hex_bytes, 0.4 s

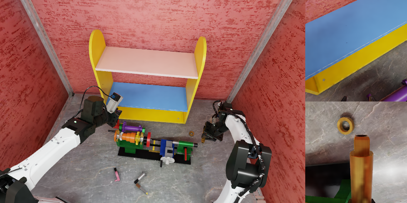R 304 772 429, -30 95 13, 87 33 -37, 18. L -149 624 480, 42 54 73, 83 11 -55, 22. Camera 882, 2 75 66, 100 -3 0

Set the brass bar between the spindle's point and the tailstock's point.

76A5E37679467C3834FFF90986789174093393DA82
